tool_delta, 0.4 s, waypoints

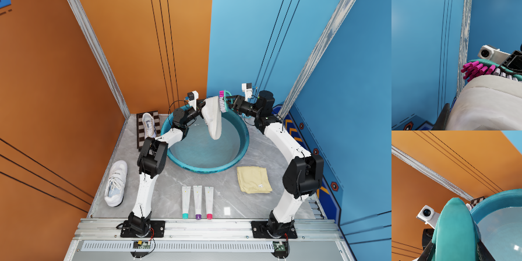R 151 520 624, -82 6 58, 37 82 44, 45. L 74 550 660, 82 -39 42, 42 -8 -90, 15. Camera 882, 0 77 64, 100 0 0

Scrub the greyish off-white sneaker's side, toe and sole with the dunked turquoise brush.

R442491478497501503490 L500500500500500500485
